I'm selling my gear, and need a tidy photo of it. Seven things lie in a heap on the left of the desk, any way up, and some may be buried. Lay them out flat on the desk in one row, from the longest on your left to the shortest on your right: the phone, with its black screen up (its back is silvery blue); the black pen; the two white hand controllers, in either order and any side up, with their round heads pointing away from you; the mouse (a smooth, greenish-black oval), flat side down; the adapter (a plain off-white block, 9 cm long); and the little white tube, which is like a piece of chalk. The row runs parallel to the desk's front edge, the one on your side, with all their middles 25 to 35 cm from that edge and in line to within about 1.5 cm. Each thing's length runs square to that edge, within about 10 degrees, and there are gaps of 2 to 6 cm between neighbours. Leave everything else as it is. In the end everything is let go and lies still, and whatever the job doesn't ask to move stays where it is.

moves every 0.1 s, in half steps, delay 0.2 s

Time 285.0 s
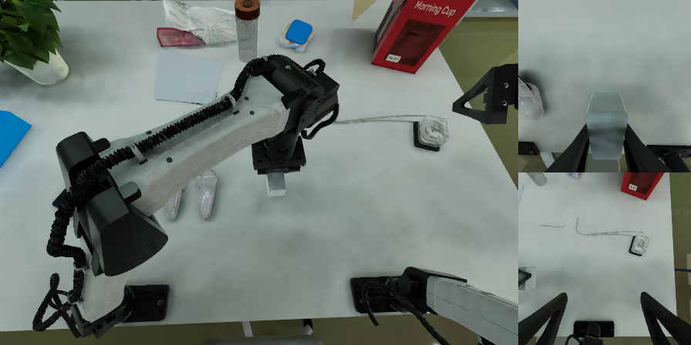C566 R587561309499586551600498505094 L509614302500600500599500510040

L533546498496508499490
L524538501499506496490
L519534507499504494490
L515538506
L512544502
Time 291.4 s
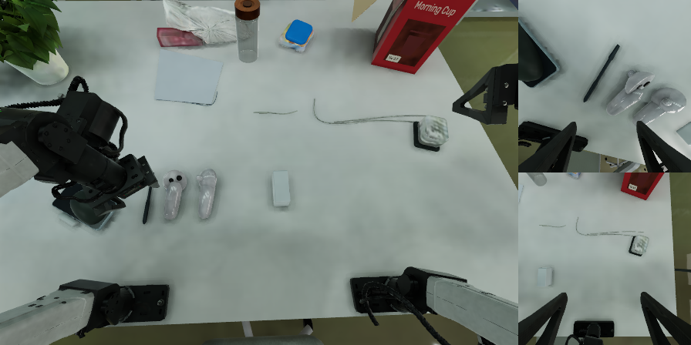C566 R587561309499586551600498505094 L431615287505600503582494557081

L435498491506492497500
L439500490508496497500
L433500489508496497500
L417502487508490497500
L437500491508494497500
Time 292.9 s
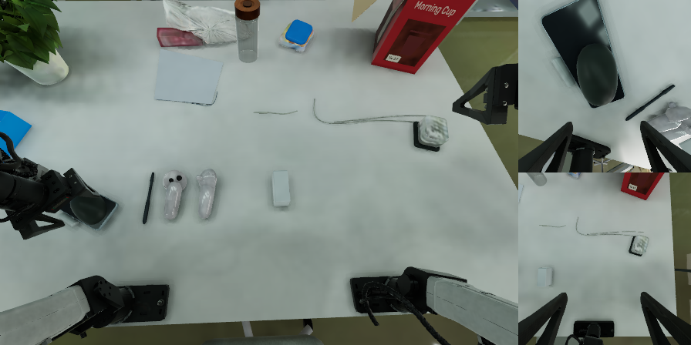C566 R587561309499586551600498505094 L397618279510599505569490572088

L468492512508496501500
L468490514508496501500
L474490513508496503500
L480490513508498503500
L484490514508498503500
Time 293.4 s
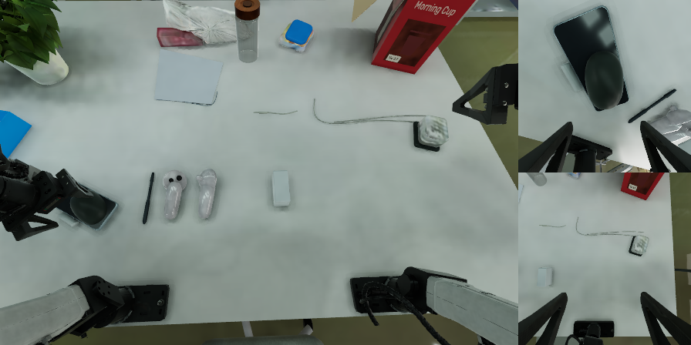C566 R587561309499586551600498505094 L393618279511599506567489573088

L486490512506498503500
L486490512506496501500
L486490512506496501500
L486492510506496501500
L493496507
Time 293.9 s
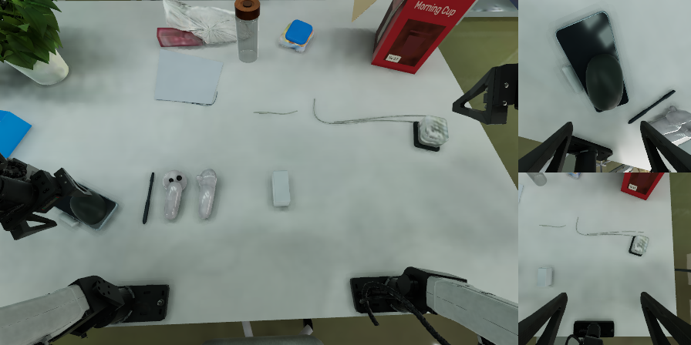C566 R587561309499586551600498505094 L393618279510599507568488573088

L497498504
hold
hold
hold
hold
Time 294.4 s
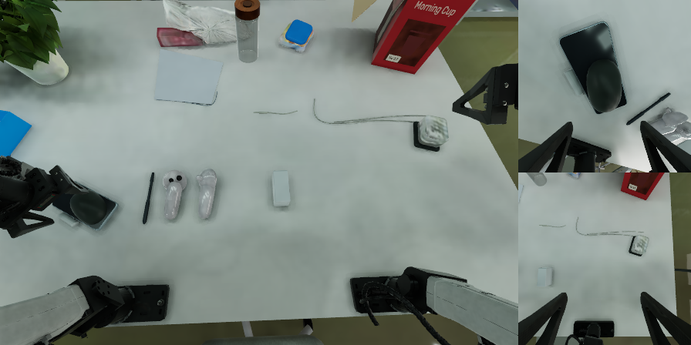C566 R587561309499586551600498505094 L391617280510599509567487573088

hold
L497506510493498505500
L494514517488496511500
L489518525484494516500
L489520525481492522500
L486514514483492520500
L485506504488492516500
L489502494492492511500
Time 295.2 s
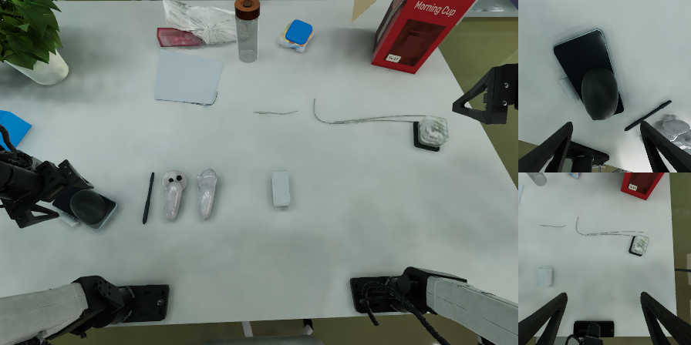C566 R587561309499586551600498505094 L391620285507600504567492574088

L491500495495494509500
L495520493495496509500
L495536491495496509500
L499548490493498505500
L506546485492498503500
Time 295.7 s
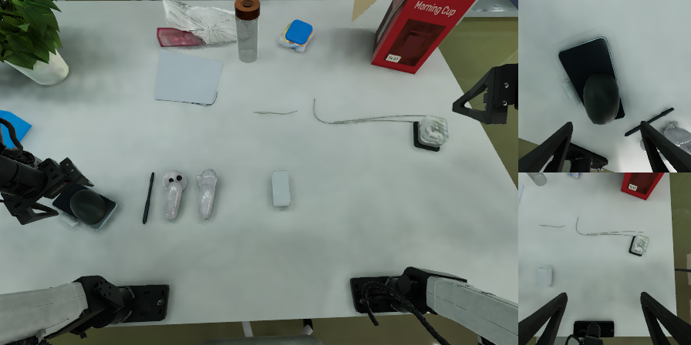C566 R587561309499586551600498505094 L389621286502600503565496576088

L506544485492500503500
L506538485494500503500
L506538485494500501500
L508538483494500501500
L508536483494500501500
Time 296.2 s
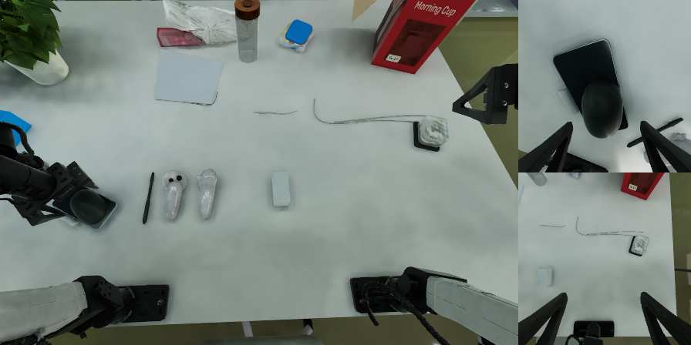C566 R587561309499586551600498505094 L389626286502600503565497576088

L508536483492500501500
L508534483492500501500
L508530483492500501500
L509524481492500501500
L509520481492500501500
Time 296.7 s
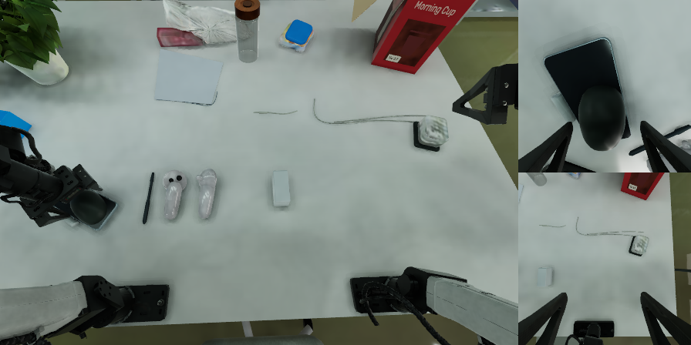C566 R587561309499586551600498505094 L389630286501600503565497576088

L511518481492500501500
L511518479492500501500
L511518477490500501500
L509514481492500499500
L503506490
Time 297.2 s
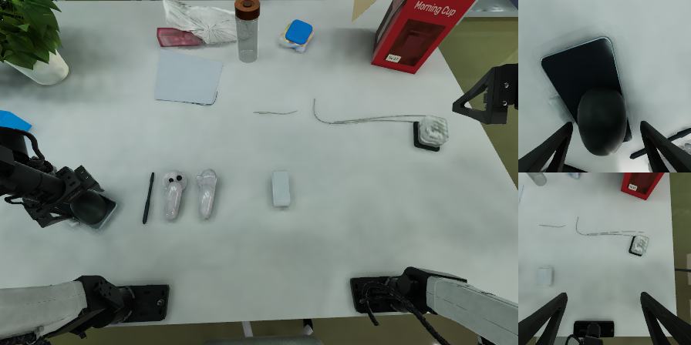C566 R587561309499586551600498505094 L389632286501600502565497576088

L503504494
L503502496
hold
hold
hold
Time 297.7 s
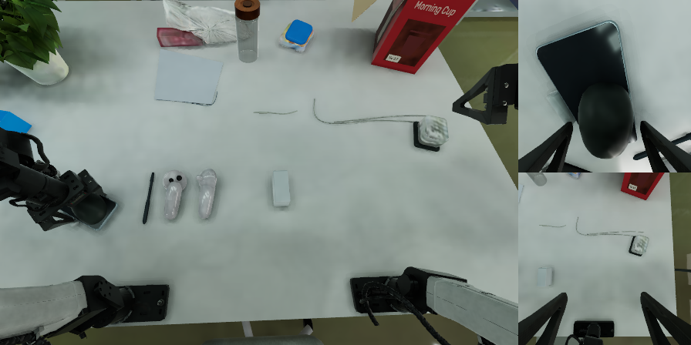C566 R587561309499586551600498505094 L390633284501600500565499576088

L500500500500500500464
L500500500500500500464
L502500500500500500480
L502500500500500500487
L502500500500500500487
L500500498500500500487
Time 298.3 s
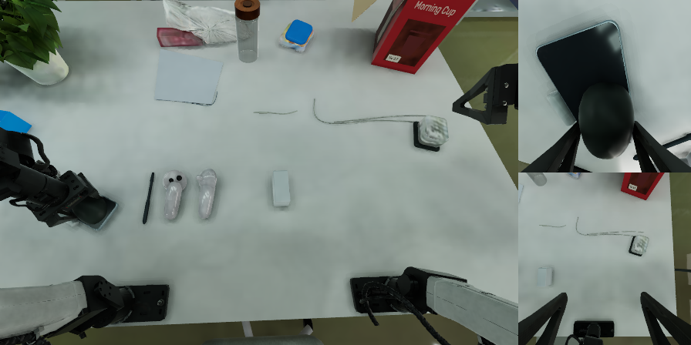C566 R587561309499586551600498505094 L390633284501600500565500576066

L500478498
L500454500
L500434500
L500412502
L497422504
L500442500
L503462496
L500468498
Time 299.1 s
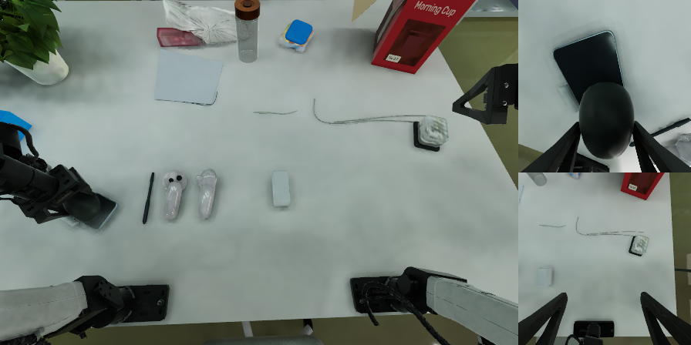C566 R587561309499586551600498505094 L390626284501600499565500576066

L498470502
L497470504
L495472505506500503490
L497478506
L498490502
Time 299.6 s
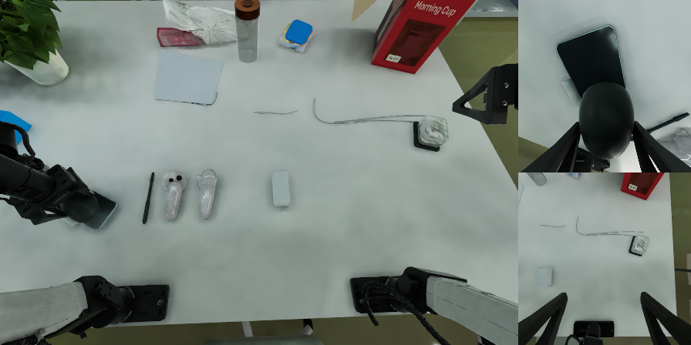C566 R587561309499586551600498505094 L390623284502600499565500576066

hold
hold
hold
hold
L528490504500506500490
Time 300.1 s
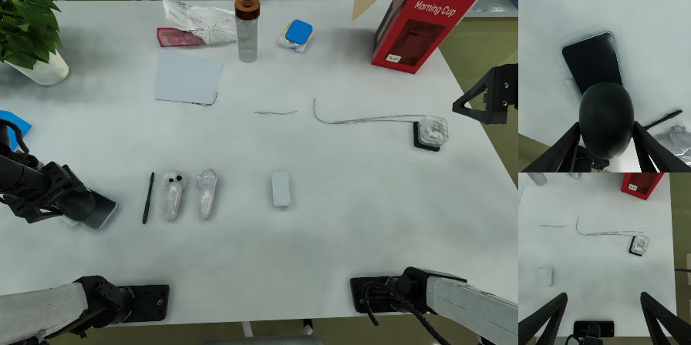C566 R587561309499586551600498505094 L390622284501600499565500576066

L555478508500514500490
L582476509500518498490
L590478506500518498490
L591486502498516498490
L565496497497510495490
L565504495495508495490
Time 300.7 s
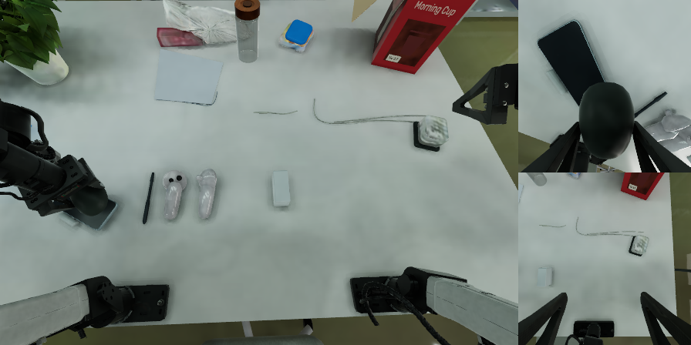C566 R587561309499586551600498505094 L402617287500600502574499568066

L573510496495508495490
L591510498495514495490
L570510493497510495490
L566512491495506495490
L574514492495508495490
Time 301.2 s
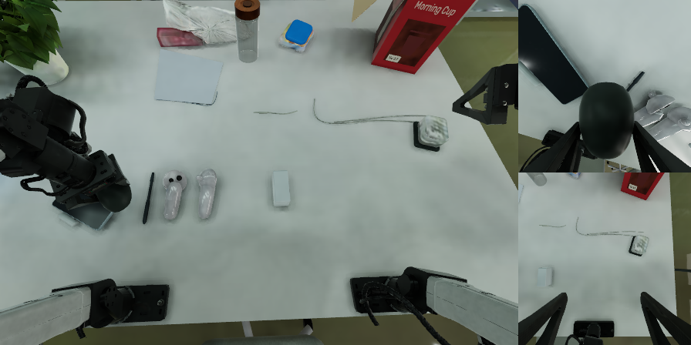C566 R587561309499586551600498505094 L416615289500600502582499558066

L592514494495514495490
L568514493494510497490
L563514497494506497490
L570514502494508497490
L590514506495514495490
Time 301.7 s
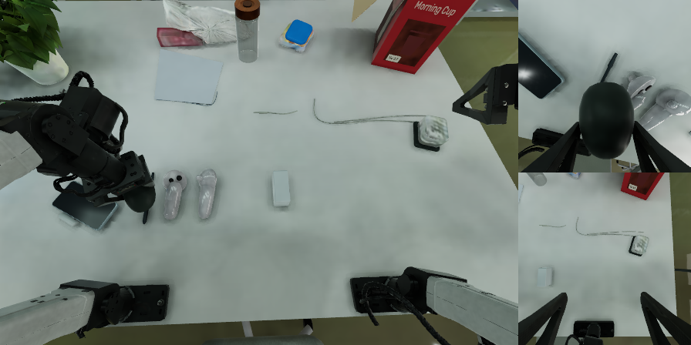C566 R587561309499586551600498505094 L431615289501600502587498549066

L567514509495508495490
L567512513497508495490
L574512516499510496490
L596512519499516496490
L573512516499510496490
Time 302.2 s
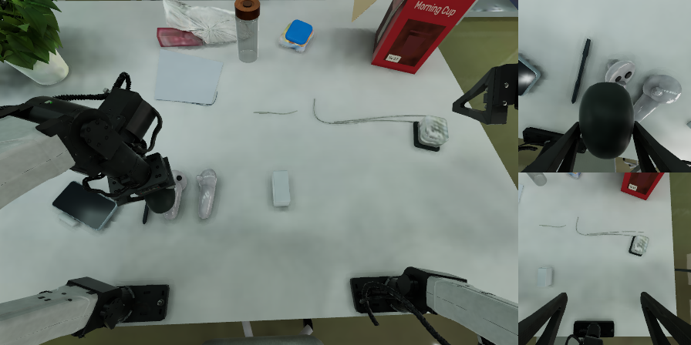C566 R587561309499586551600498505094 L443615290501600501592499540066

L572514518499508496490
L578514519499510496490
L598514521499516496490
L574514516499510496490
L573516516499510496490
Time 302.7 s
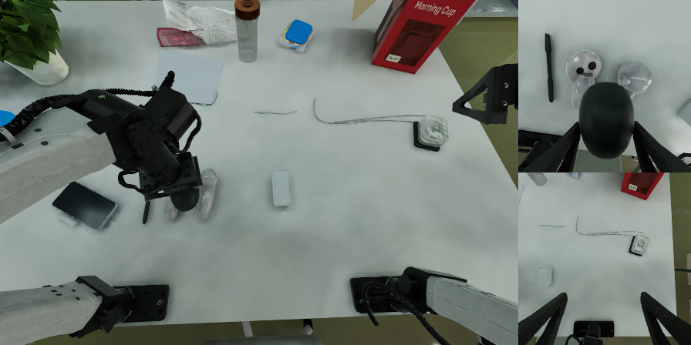C566 R587561309499586551600498505094 L457615291501600500596498529066

L579516515499510496490
L599516518499516496490
L577518513498512498490
L573520512498512498490
L577522511498514498490
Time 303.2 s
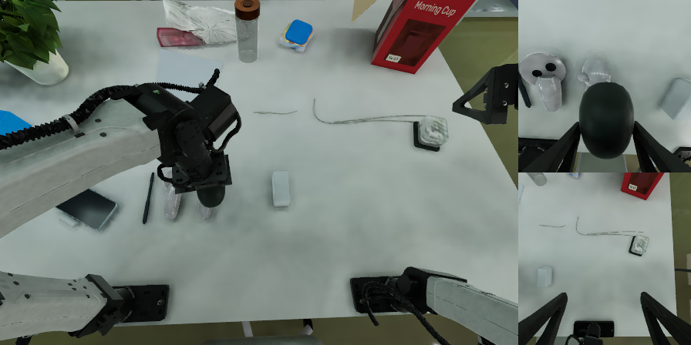C566 R587561309499586551600498505094 L472615294503600502598497518066

L595526513496518497490
L574526506496514499490
L550552503494508501490
L533572498494504501490
L532584502494504499490
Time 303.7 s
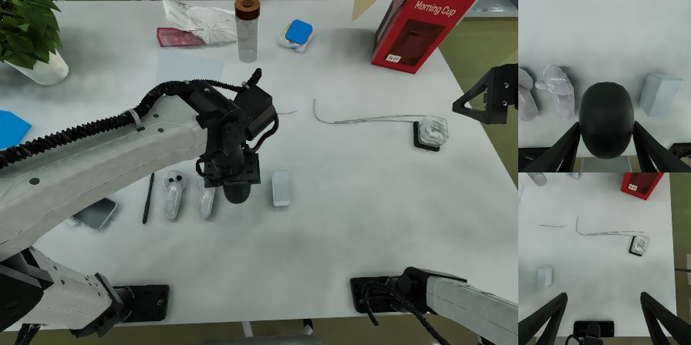C566 R587561309499586551600498505094 L487616296504600503600496508066

L534588501
L528572500
L520566499
L516562498
L513566496
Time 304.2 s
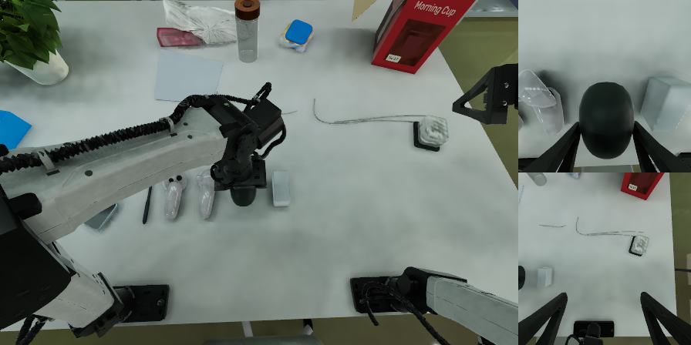C566 R587561309499586551600498505094 L490624297504600502600496506066

L511566493
L509564493
L509560493
L509558493
L509560493
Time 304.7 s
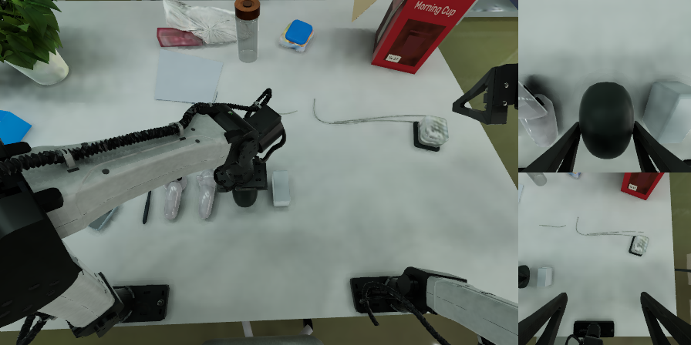C566 R587561309499586551600498505094 L490628297504600502600496506066

L509554491
L507550491
L507544491
L506542489
L506542489494500501490
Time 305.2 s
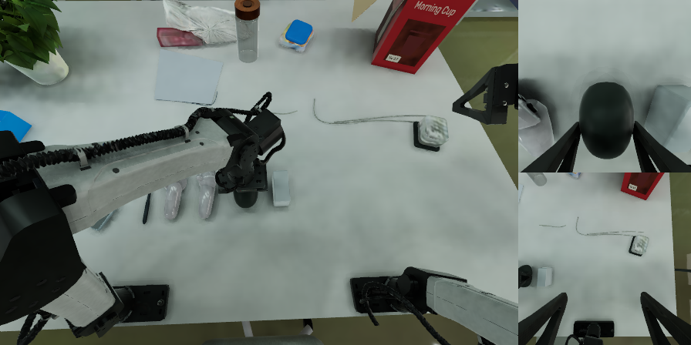C566 R587561309499586551600498505094 L491630298504600503600495506066

L506542489494500503490
L505536491
L503522492
L502506498
hold
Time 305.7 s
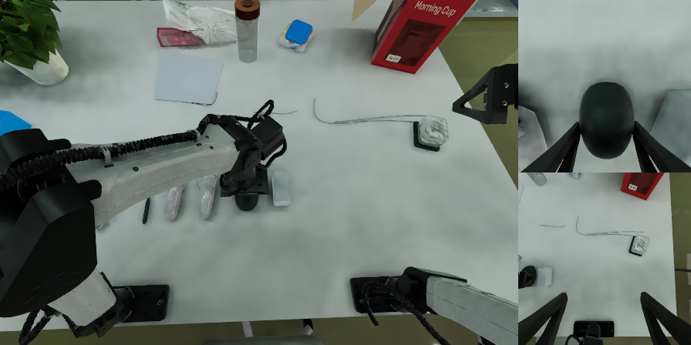C566 R587561309499586551600498505094 L491635297503600501600497506066

hold
hold
L502498500500500498524
L502498500500500498524
L500498500500500498518
hold
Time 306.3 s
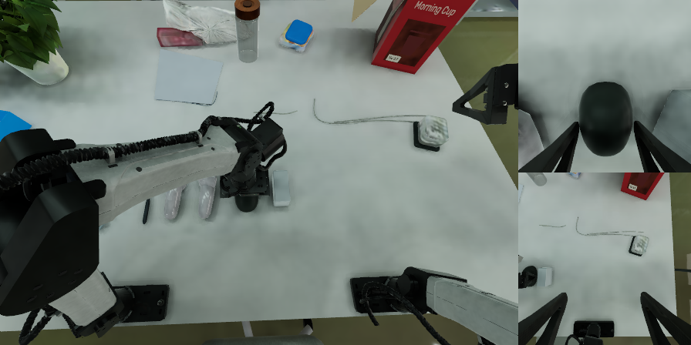C566 R587561309499586551600498505094 L492636296504600501600496506089

L496498499
L496498499
L496476499
L494456499
L494434499
L494414501
L494390503502494498500
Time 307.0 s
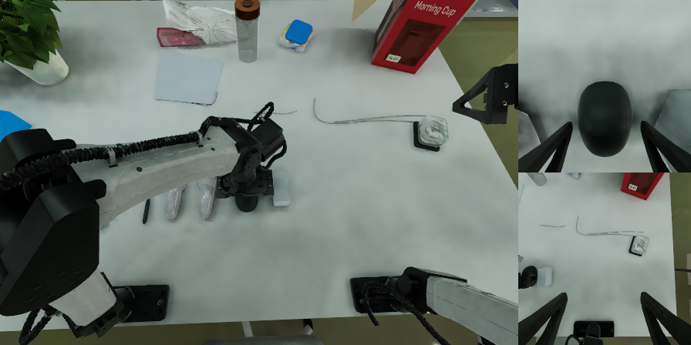C566 R587561309499586551600498505094 L491635296503600499600497506089

L488380500502488498500
L449386491500472502500
L414396482497460504500
L390426479495456505500
L380458478495458505500
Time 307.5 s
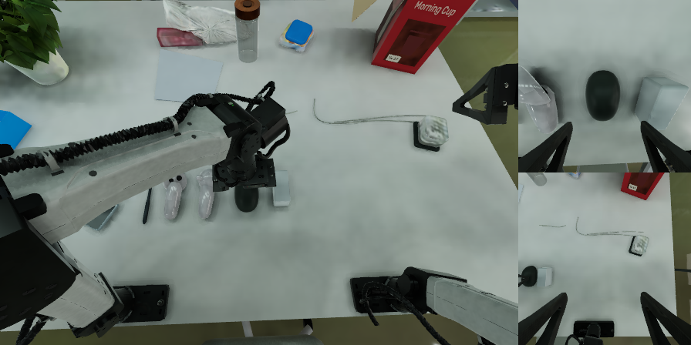C566 R587561309499586551600498506094 L490620296505600502599495512089

L383486470493464507500
L414496476493474507500
L422492481495476503500
L419490485500476502500
L404494481500472502500
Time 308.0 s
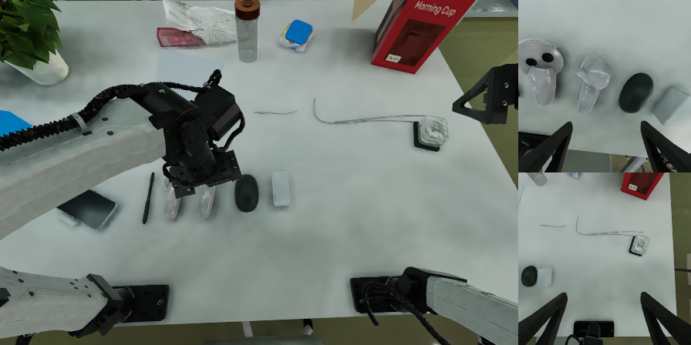C566 R587561309499586551600498506094 L471615294503600500594497535089

L425488490502478500500
L430490492502478500500
L426494492502478500500
L409498488502476500500
L430494492504482501500
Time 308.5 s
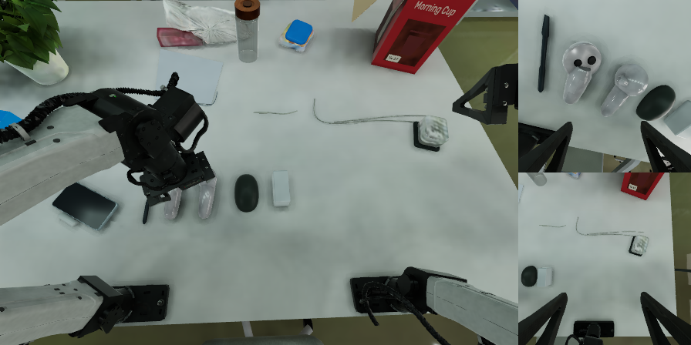C566 R587561309499586551600498506094 L455616290502600498586499550089

L432492495506484499500
L428496494504484501500
L411500490504480501500
L430496494504486501500
L432496493506490501500
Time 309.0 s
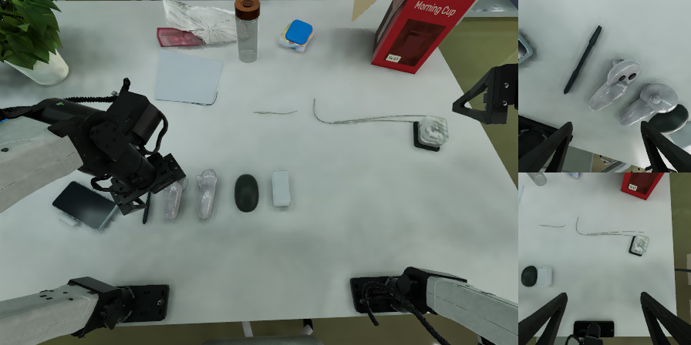C566 R587561309499586551600498506094 L439617288503600498576499565089

L428496492506488501500
L411500488504482503500
L432496493504488503500
L432496493504490503500
L426498492504490503500
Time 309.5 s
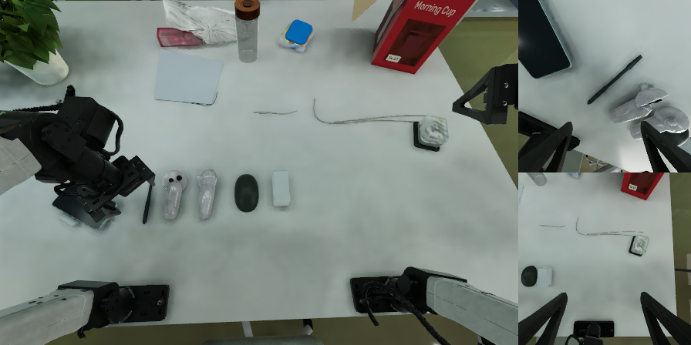C566 R587561309499586551600498506094 L426618286503600499566499575089

L409500488504484503500
L431498491504490503500
L434498493504492503505
L434500493503492505505
L430502492503488505500
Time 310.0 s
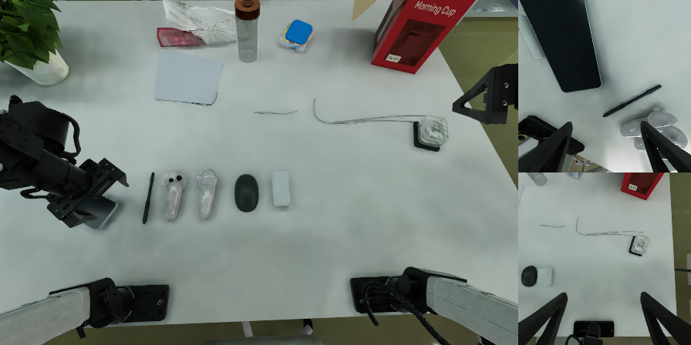C566 R587561309499586551600498506094 L411619284503600499555499584091

L436502493501490504500
L450504495500496502500
L458504496500498502500
L462502499500498502500
L466498501
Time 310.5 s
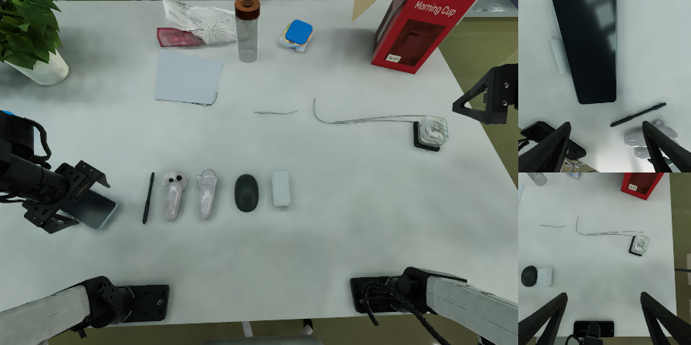C566 R587561309499586551600498506094 L402620282503600501546498589094

L467498504501498504500
L469496506
L469496506501498504500
L467496506
L471494506
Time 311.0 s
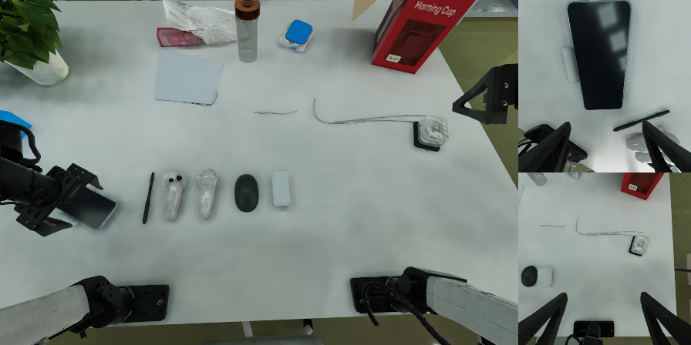C566 R587561309499586551600498506094 L397621281503600501543498590094

L475490509
L478488511503502505500
L480488511503502505500
L480488511503502505500
L482488514503502505500
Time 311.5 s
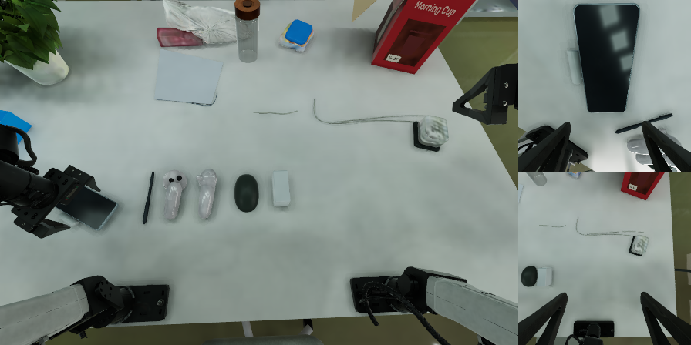C566 R587561309499586551600498506094 L396622280504600500542499591094

L485490510
L491496505
L494498499
hold
hold
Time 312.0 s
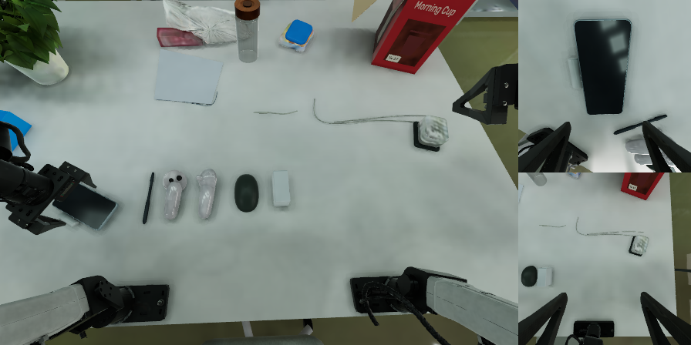C566 R587561309499586551600498506094 L394620282503600502542497590094

hold
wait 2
L498520498
L498536498498498502500
L501548496
L505544491
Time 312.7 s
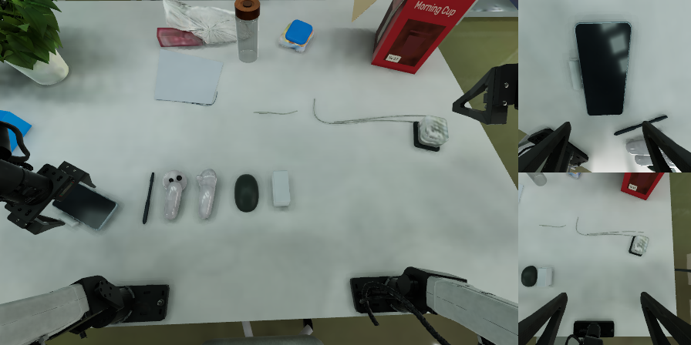C566 R587561309499586551600498506094 L393620283502600502543498590094

L505540491
L505536495
L507538491
L510538489
L510536489
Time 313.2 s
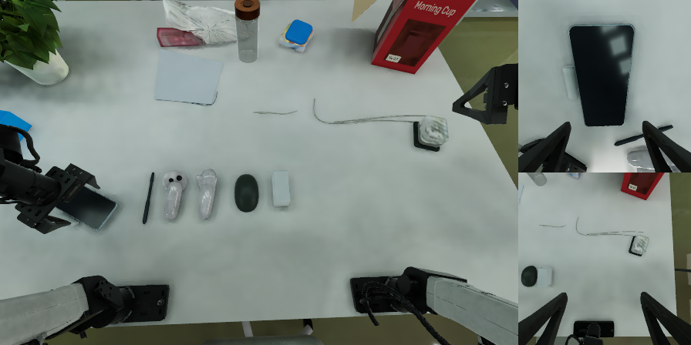C566 R587561309499586551600498506094 L392626283501600502543498590094

L508534489
L510534489
L510530487
L510524487
L510520487
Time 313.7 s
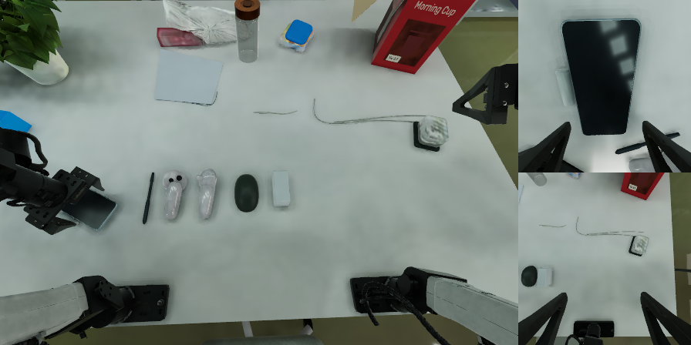C566 R587561309499586551600498506094 L392630283500600502543498590094

L510516487
L512516486
L512516484
L510514485
L507508493
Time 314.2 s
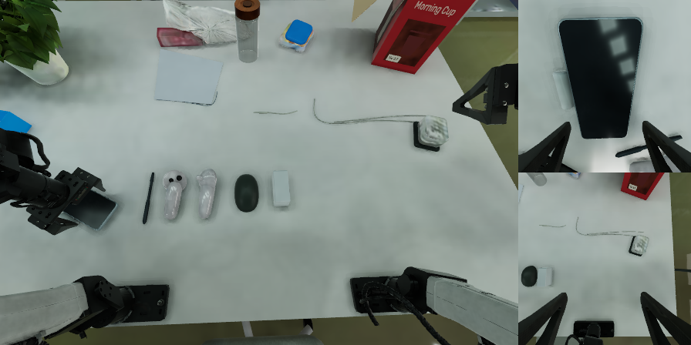C566 R587561309499586551600498506094 L392631283500600502543498590094

hold
hold
hold
L500506500
L500512500
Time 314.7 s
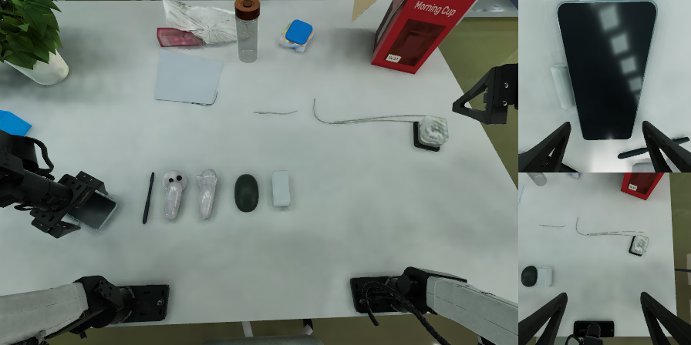C566 R587561309499586551600498506094 L393632282501600501542499591094

L500516500
L500518500
L500518502
L500516502
L499512504
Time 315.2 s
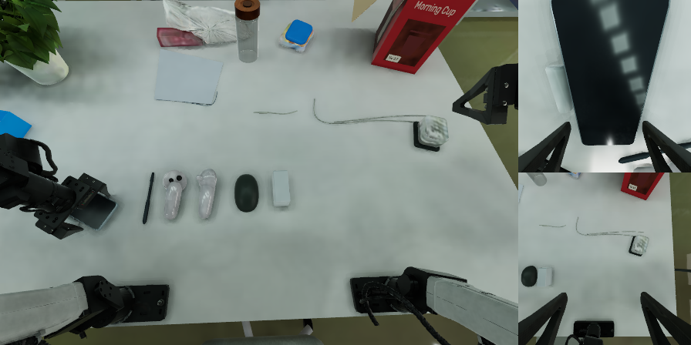C566 R587561309499586551600498506094 L394635281502600500542499591094

L497506504
L497502504
hold
hold
hold
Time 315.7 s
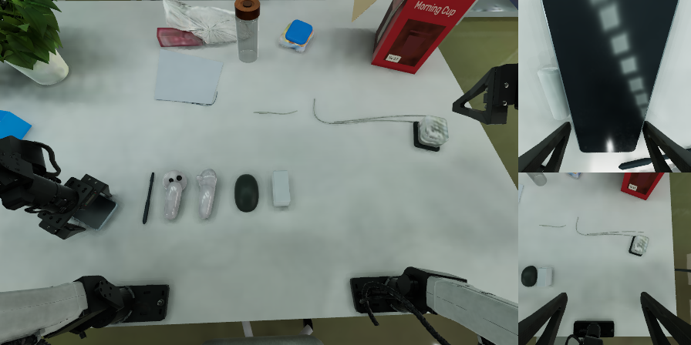C566 R587561309499586551600498506094 L393637282501600501541499591094

L500500500500500500470
L500500500500500500470
L500500500500500500483
L500500500500500500486
L500500500500500500486
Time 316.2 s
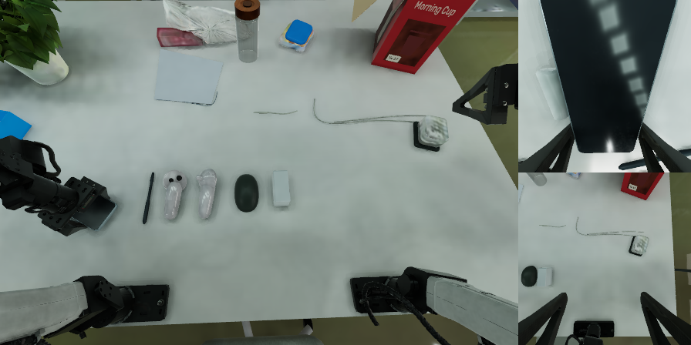C566 R587561309499586551600498506094 L393637282501600501541499591079

L500500500500500500486
L500478500
L500454500
L500432500
L500412502
L497422506
L497440504
L503460496
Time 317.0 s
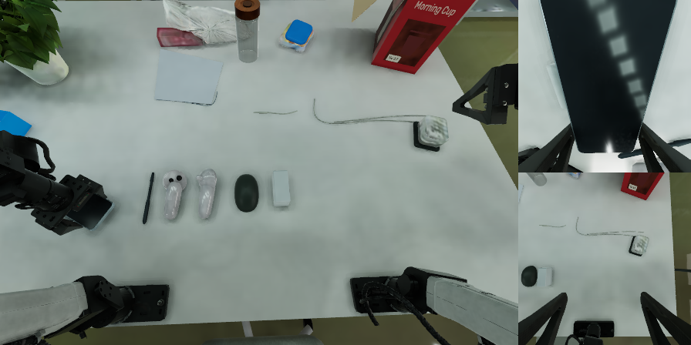C566 R587561309499586551600498506094 L393632282502600499541500591079

L500468498
L497468504
L495468505
L495470507506500503490
L497478506
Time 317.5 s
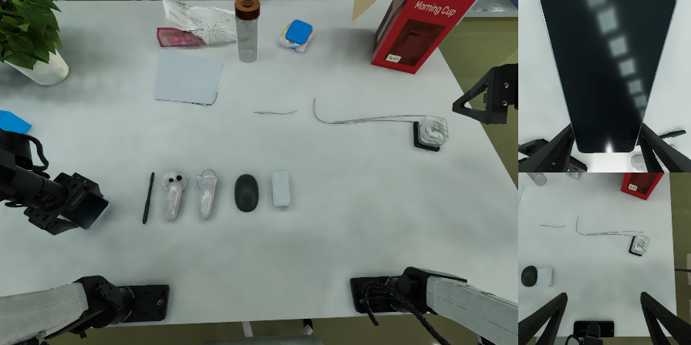C566 R587561309499586551600498506094 L394628281503600498541500591079

L499490504
hold
hold
hold
hold
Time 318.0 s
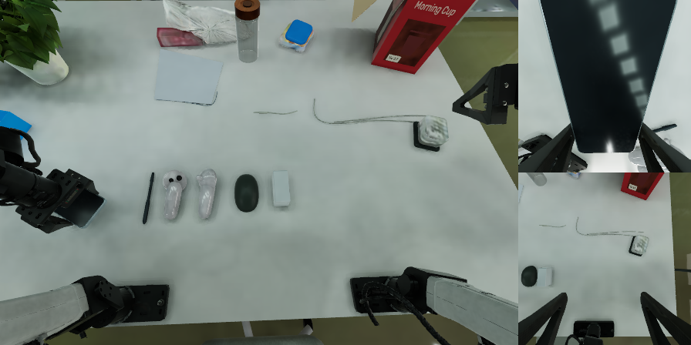C566 R587561309499586551600498506094 L393625281502600500541499591079

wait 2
L506502503500518500490
L514504502502534500490
L518504500502548500490
L524504501502558502490
L526506500502562502490
L529508496500564500490
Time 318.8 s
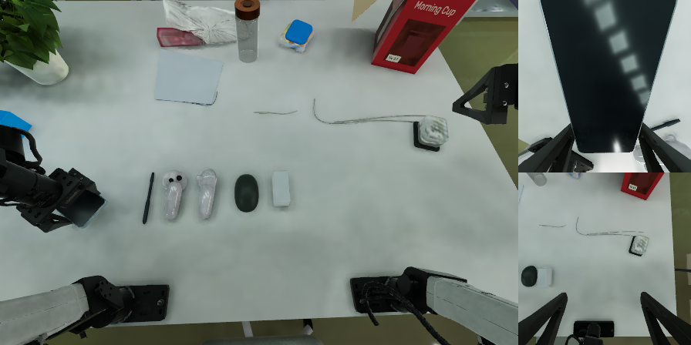C566 R587561309499586551600498506094 L394625282501600501555499584079

L527514492500564500490
L528518488498566500490
L528520488498566500490
L527518492500566500490
L525518493502566500490
